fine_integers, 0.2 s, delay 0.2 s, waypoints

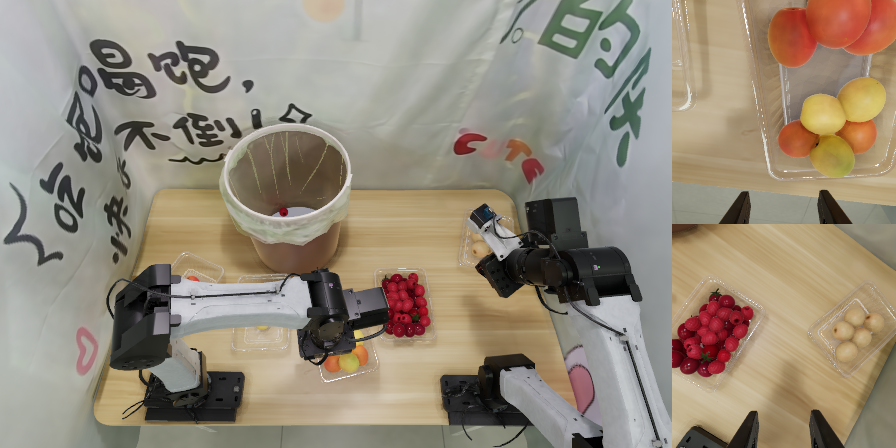R 189 -267 244, 47 18 -86, 56 -82 14, 34. L 65 36 108, -1 1 -100, 17 -99 -2, 44. Camera -152 21 898, 54 0 -84, 1 -100 1
18864,-26714,24429,-28605,-9373,-8161,3363,6517,3610,10761,-31155,-2681,139,4368

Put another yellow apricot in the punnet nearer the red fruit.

18867,-26732,24409,-28571,-9355,-8364,3438,5551,525,11032,-31299,-1867,166,4268
